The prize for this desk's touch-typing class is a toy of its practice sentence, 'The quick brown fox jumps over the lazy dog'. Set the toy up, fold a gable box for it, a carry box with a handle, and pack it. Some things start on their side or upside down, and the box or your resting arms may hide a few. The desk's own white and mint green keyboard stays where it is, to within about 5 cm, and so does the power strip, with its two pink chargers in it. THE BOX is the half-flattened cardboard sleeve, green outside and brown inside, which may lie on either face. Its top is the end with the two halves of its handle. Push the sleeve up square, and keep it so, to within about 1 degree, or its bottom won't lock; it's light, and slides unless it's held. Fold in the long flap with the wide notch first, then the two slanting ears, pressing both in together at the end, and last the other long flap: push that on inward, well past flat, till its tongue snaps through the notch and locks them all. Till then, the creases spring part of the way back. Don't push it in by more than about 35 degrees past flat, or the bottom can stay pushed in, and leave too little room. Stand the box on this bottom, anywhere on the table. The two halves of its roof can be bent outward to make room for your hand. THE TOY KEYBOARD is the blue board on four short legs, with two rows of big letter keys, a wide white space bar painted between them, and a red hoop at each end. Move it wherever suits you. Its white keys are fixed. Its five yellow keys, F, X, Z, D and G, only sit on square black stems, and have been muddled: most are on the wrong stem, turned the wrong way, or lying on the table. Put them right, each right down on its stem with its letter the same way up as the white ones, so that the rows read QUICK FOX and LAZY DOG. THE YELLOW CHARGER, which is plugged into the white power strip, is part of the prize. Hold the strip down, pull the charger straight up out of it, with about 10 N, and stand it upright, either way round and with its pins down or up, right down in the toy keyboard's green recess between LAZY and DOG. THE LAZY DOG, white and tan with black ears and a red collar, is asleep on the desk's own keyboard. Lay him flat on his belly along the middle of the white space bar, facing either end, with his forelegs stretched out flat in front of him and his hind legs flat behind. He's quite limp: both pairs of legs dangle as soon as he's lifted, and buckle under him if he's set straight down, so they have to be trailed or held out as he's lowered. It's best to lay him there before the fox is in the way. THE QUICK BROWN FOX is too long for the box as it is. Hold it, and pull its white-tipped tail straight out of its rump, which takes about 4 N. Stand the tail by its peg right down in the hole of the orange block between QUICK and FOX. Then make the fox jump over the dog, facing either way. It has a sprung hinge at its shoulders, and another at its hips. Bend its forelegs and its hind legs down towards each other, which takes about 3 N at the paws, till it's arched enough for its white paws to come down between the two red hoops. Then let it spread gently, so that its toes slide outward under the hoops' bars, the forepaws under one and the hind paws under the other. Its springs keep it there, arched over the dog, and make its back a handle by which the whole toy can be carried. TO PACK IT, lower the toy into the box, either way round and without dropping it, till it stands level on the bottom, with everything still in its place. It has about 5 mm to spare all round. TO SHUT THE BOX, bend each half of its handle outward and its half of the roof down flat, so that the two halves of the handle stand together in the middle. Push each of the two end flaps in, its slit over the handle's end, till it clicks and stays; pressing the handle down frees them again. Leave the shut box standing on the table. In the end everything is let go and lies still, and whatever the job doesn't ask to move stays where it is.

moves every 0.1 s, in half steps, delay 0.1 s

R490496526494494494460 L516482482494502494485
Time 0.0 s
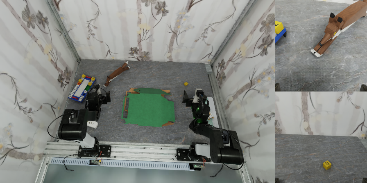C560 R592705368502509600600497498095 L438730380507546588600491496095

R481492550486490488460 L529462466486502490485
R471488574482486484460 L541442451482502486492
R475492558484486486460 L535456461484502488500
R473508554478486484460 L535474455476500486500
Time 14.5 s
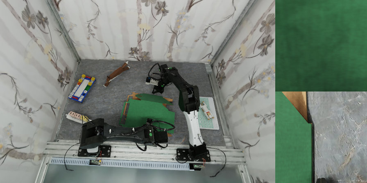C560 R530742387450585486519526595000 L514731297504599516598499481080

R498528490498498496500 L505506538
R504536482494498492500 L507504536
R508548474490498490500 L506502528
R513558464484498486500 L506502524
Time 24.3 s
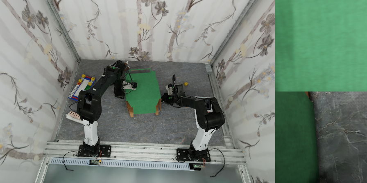C560 R543743372438570535574567499000 L476721373517599499500499400080

hold
hold
L504502500
L506502500
L504502500
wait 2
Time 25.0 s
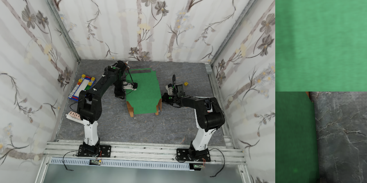C560 R543743372437570535574567499000 L477721373517599499499499400080

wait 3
R522478502 L484478500
R544458501 L468458498
R558456475500506490500 L480436504502494500460
R569470453498514480500 L494422506502488500460
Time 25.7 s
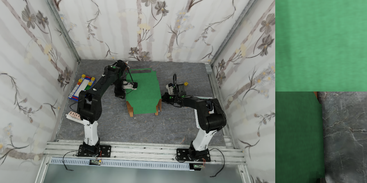C560 R544739372436568536573568501000 L477719373518598499498499400071

R565492433494518472500 L500420508502484500460
R565518415487522464500 L518448510502476498460
R565528411485526458500 L534478509498468496467
R561530419485526460500 L540498509496466496491
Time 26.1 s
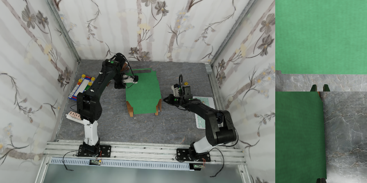C560 R550731363443571543578563500000 L480707376522597505505505400004

R553524417489526456500 L552498521500462492500
R553524415491528452500 L557490533504456488500
R549526425491526456500 L545484537508460488500
R547524425495526452500 L553482543508456484500
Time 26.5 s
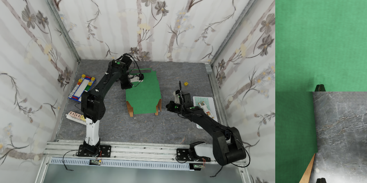C560 R552729350457577547586550497000 L490708377525597506519501402000

R547524423499528448500 L559484547508454482500
R545528437497526454500 L547486543508462486500
R541520439505526452500 L553484543506460484500
R539518443511526448500 L559482547506456480500
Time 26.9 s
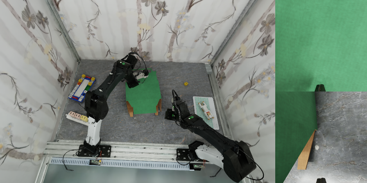C560 R551727339470580552593537497000 L499707381531594511535499406000

R519512436521518446500 L543482543508462484500
R513504444531518446500 L523484534508474490500
R509500464539520451540 L502486526506482494500
R504496478547520455540 L492486526508488498500
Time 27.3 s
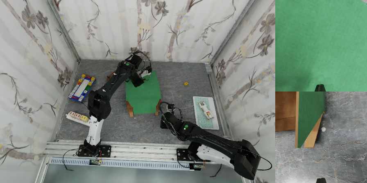C560 R544727327480578559598521505007 L507707383535592515547496412000

R492490496553520463540 L490488524508490498500
R478478506560516471540 L490488524508492500500
R486468520552518481540 L490490524508492500500
R468456528552516491528 L490490522508492500500
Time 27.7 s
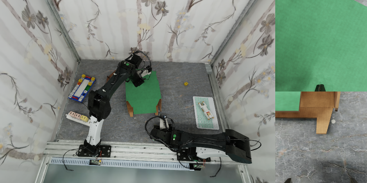C560 R537729320489568572599504511074 L507706383536592515548496413000

R456454531552514495512 L488490522508492500500
R450462527550510493500 L488490522508494500500
R454466525546508493500 L488490522508494502500
R464464527542510495500 L488490522508494502500
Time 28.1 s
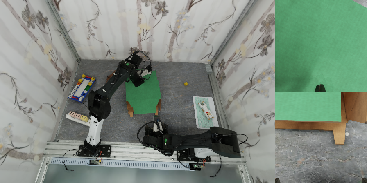C560 R528727321489555583599502512094 L507706383536592515549495413000

R470466526538510495500 L488490522508494502500
R476470524534510493500 L486492520508494502500
R484474524530510492500 L486492520508494502500
R488478522526510492500 L488492518508494502500
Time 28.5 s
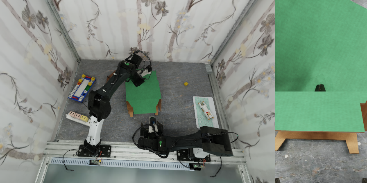C560 R521725322487545588599504513094 L507706384537592516549495413000

R492480520524510490500 L488492516508494502500
R494482518524510490500 L488492516506494502500
R496484518522510488500 L488492516506494502500
R496486518522510488500 L488492516506494502500
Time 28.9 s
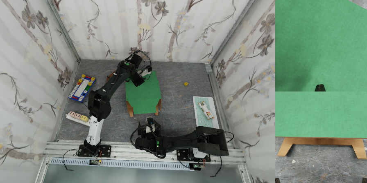C560 R517723322486541590599505513094 L507706384537592516549496413000

R502486518520510488500 L488492516506494502500
R508488516518510488500 L488492516506494502500
R512490514516510488500 L488492516506494502500
R514492514516510486500 L490492514506496502500
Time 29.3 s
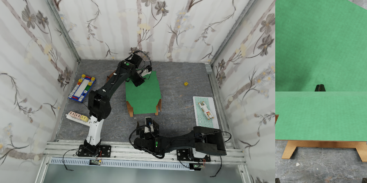C560 R515723323486538591599505513094 L507706384537592516549496413000

R516494514516510486500 L490494512506496502500
R516494514514510486500 L492496510506496502500
R518496514514510486500 L492496510
R518496514514510486500 L492496508
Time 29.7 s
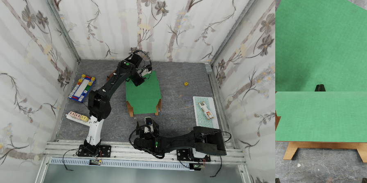C560 R515722323485538592599505514094 L507706385536591518550497413000

R518496514514510486500 L492498504
R520496514514510484500 L492498504
R520498514514510484500 L492498504
R520498514514512484500 L492498504
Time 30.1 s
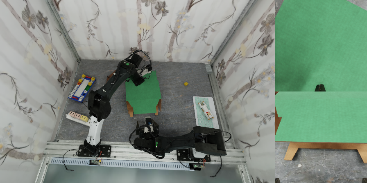C560 R514722323485537592599506514094 L507706385536591518550498413000

R520498514514512484500 L492498502
R520498514514512484500 L492498502
R520498514514510484500 L492498502
R520496514514510486500 L492498502
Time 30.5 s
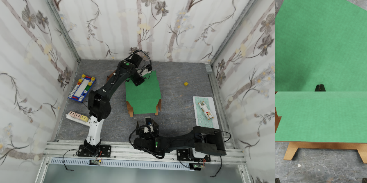C560 R514722323485537592599505514094 L507706385536591518550498413000

R520496514512512486500 L492498502
R522498514512512486500 L492498502
R522498514512512484500 L492498500
R520496514512510486500 L494498500
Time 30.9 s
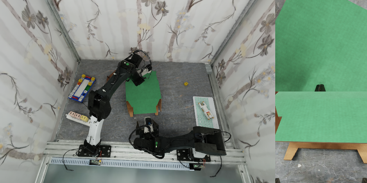C560 R514722323485537592599505514094 L507706386536591519550499414000

R520496514512510486500 L494498498
R520496514512510486500 L496498498
R520496514512512486500 L496498498
R520496514512512486500 L496496498
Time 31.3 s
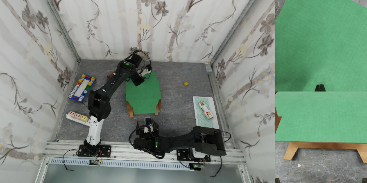C560 R514722323486537592599505514094 L507706386535592519550499414000

R518498512512510486500 L496496498
R518498512512510488500 L496496498
R518498512510510488500 L496496498
R516498512510508490500 L496496498
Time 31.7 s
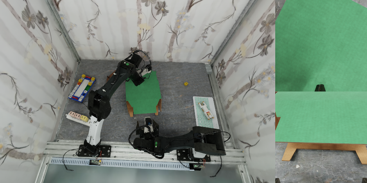C560 R515722323487536592599503513094 L507706386535592519550499414000

R516498510510508490500 L496496498
R516498512510508490500 L498494498
R516498512510508490500 L498492498
R516498512510508490500 L500490500
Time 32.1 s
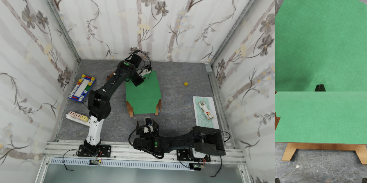C560 R515722323487536592599503513094 L506707386535592519551498414000

R518498512510510490500 L500490500
R518498510510510490500 L500490500
R518498510510510490500 L500506498500504498500
R518500510510508488500 L500524494500508498500
R518498510510508488500 L502532494500508498500
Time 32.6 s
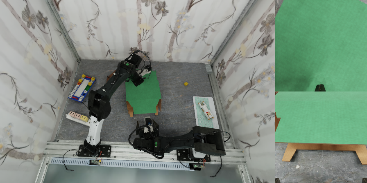C560 R515722323487536592599504513094 L506708386535592518551498414000

R518500510510508488500 L504524496502508498500
R518500510510508490500 L508506500506508496500
R518498510510508490500 L508506498502506498500
R518500510510508490500 L498522488494506504500
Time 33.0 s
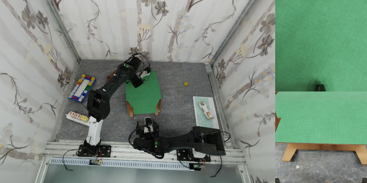C560 R515722323487536592599504513094 L506711386535592519550499413000

R518500510510508488500 L490540480488504508500
R518500510510508488500 L484556470482504514500
R518500510510508488500 L475572462476504518500
R518500510510508488500 L469586454468502524500
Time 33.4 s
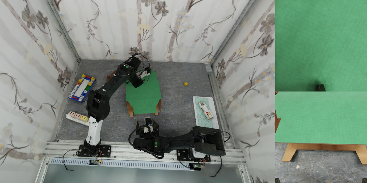C560 R515722323487536592599504513094 L506711386536591519550499413000

R518500510510508488500 L461602447462502529500
R509512534518510490500 L463600451464502527500
R499524558524512494500 L465600449464502527500
R493512576522510498500 L465598449464502527500
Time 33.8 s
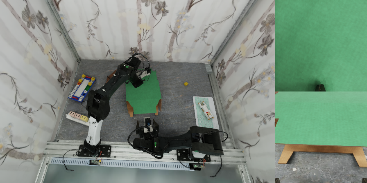C560 R515723325490532594599499511094 L506711386536591519550499413000

R491486584518508504500 L465598449464502527500
R485438564514502512500 L465598449464502527500
R483418542510498512500 L465598449464502527500
R482408516504496508500 L465598449464502527500
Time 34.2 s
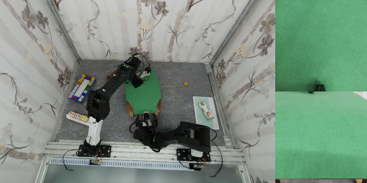C560 R516724336497524597600494504094 L506711386536591519550499413000

R482394504502494510500 L465598449464502527500
R484392512500496508500 L465598449464502527500
R492404522 L465598449464502527500
R495422540 L465598449464502527500
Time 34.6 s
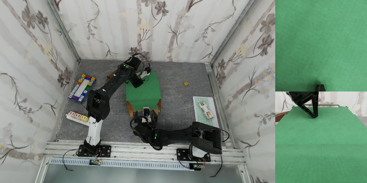C560 R514708338495521598600499505094 L506711386536591519550499413000

R497430556496496498500 L465598449464502527500
R495452542496494498500 L465598449464502527500
R492466524498492502500 L465598449464502527500
R492500486498492504500 L465598449464502527500
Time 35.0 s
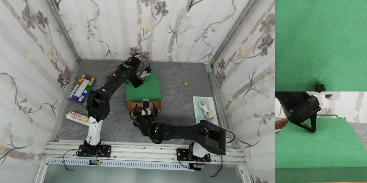C560 R514701344497522597600496504094 L506711386536591519550499413000

R493524464498494506500 L465598449464502527500
R497532460500494508500 L465598449464502527500
R495550454496498506500 L465598449464502527500
R493558456494500508500 L465598449464502527500
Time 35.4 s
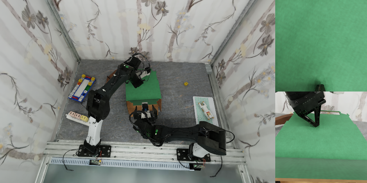C560 R513704340495523597600494507094 L506711386536591519550499413000

R489556462492502508500 L465598449464502527500
R483568464486502504500 L465598449464502527500
R478572468482504504500 L465598449464502527500
R470572468480504504500 L465598449464502527500
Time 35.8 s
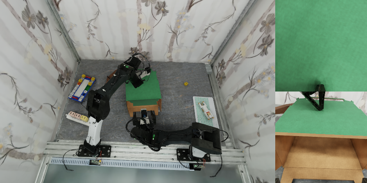C560 R511714334494527596600495508094 L506711386536591519550499413000

R470576472476504506500 L465598449464502527500
R476586476472502506500 L465598449464502527500
R482582482472502504500 L465598449464502527500
R488588488468500504500 L465598449464502527500
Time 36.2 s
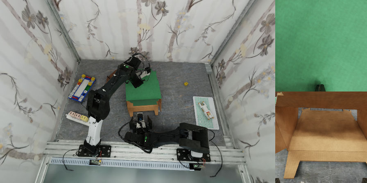C560 R507725331496536593600495506094 L506711386536591519550499413000

R490590492466500505500 L465598449464502527500
R492584502472500506500 L465598449464502527500
R492576512478500504500 L465598449464502527500
R492548514486502506500 L465598449464502527500
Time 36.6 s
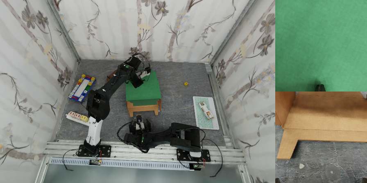C560 R506737329497547588600494507094 L506711386536591519550499413000

R492526508490500508500 L465598449464502527500
R490510514492500508500 L465598449464502527500
R490506526494500508500 L465598449464502527500
R493502538494500506500 L465598449464502527500
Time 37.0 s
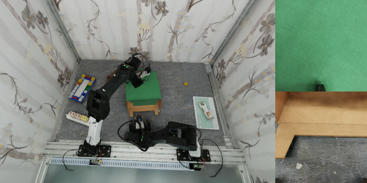C560 R506741331497550587600496506094 L506711386536591519550499413000

R493498542 L465598449464502527500
R489484536498496504500 L465598449464502527500
R486470530502496504500 L465598449464502527500
R484458532508496504500 L465598449464502527500
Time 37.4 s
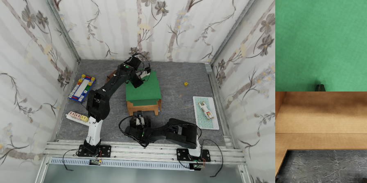C560 R507741337498550586600496505094 L506711386536591519550499413000

R483448540514498508500 L465598449464502527500
R483440552522498512500 L465598449464502527500
R485436560530500514500 L465598449464502527500
R489440568536502515500 L465598449464502527500
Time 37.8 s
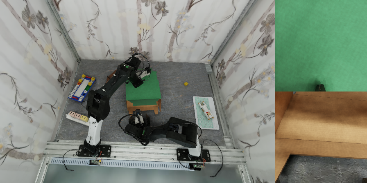C560 R505738340496547588599493509094 L506711386536591520550500413000

R495450572540504513500 L465598447462502527500
R497468570538504511500 L465600447462502527500
R497482566534504509500 L465598447462502527500
R499484566530504512500 L465598447462502527500
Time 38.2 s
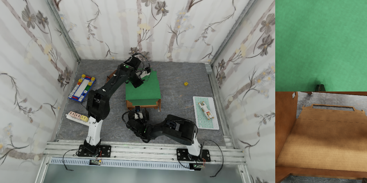C560 R503735350494532595599494508094 L506711386536591520550500413000

R501480566526504514500 L465598447462502527500
R501482552518502514500 L465598447462502527500
R499484536510500512500 L467598447462502527500
R494478494506498512500 L467598447462502527500
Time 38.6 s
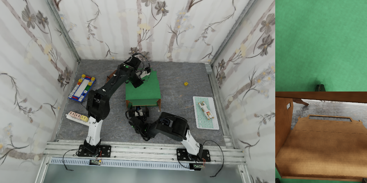C560 R504735356496522598600494505094 L506711386535591520550500413000

R493474456504496510500 L465598447462502527500
R495476458504498510500 L465600447462502527500
R497472440504498510500 L467598447462502527500
R499466434502500512500 L465598447462502527500
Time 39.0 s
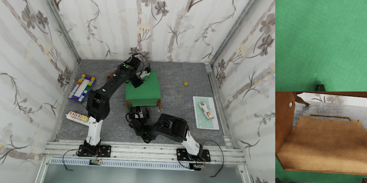C560 R504735352495521598600493506094 L506711386535591520550500413000

R505470450502502512500 L467598447462502527500
R493470442500500510500 L467598447462502527500
R487476444500502508500 L467598447462502527500
R487478446500502506500 L467598447462502527500
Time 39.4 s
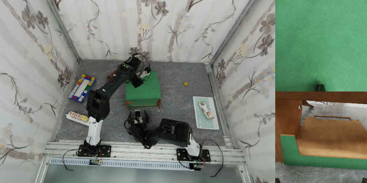C560 R503732342494520598600495507094 L506711386535591520550500413000

R477476452500502508500 L467598447462502527500
R475474466500504508500 L465598447462502527500
R478472476500504510500 L467598447462502527500
R482474480500504508500 L467598447462502527500
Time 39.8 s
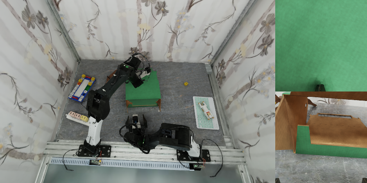C560 R499731335494520598600494508094 L506711386535591520550500413000

R486476482500502508500 L467598447462502527500
R486476484500502508500 L465598447462502527500
R486476486500502508500 L467598447462502527500
R484476486500502508500 L467598447462502527500
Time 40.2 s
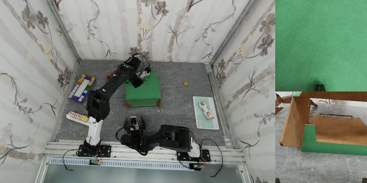C560 R497730332494520598600494507094 L506711386535591520550500413000

R484478486500502508500 L467598447462502527500
R488480488500500508500 L465598447462502527500
R494484492500500506500 L467598447462502527500
R496486498500502506500 L467598447462502527500
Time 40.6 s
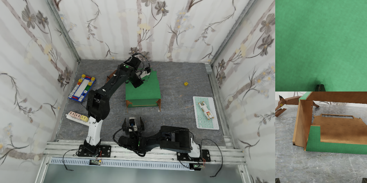C560 R495729330494519598600495507094 L506711386535591520550500413000

R496484500500502506500 L467598447462502527500
R496484500500500508500 L467598447462502527500
R496484500500500508500 L467598447462502527500
R496486498500500508500 L465598447462502527500
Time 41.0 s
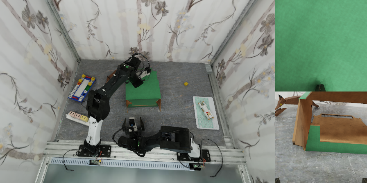C560 R495729330495519598600494506094 L506711386535591520550500413000

R496486498500500508500 L467598447462502527500
R496486500500500508500 L467598447462502527500
R496484500500500508500 L467598447462502527500
R496484498500500508500 L467598447462502527500
R496484498500500508500 L467598447462502527500
R496486498500500508500 L467598447462502527500
R496486500500500508500 L467598447462502527500
R496484500500500508500 L467598447462502527500
R496484498500500508500 L467598447462502527500
R496486498500500508500 L467598447462502527500
R496484500500500508500 L467598447462502527500
R496484500500500508500 L467598447462502527500
R496486498500500508500 L467598447462502527500
R496486498500500508500 L467598447462502527500
R496484500500500508500 L467598447462502527500
R496484500500500508500 L467598447462502527500
R496484500500500508500 L467598447462502527500
R496484498500500508500 L467598447462502527500
R496484498500500508500 L467598447462502527500
R490484524500500506500 L467598447462502527500
R487484548500502506500 L467598447462502527500
R479484566500502506500 L467598447462502527500
R475490580500502506500 L467598447462502527500
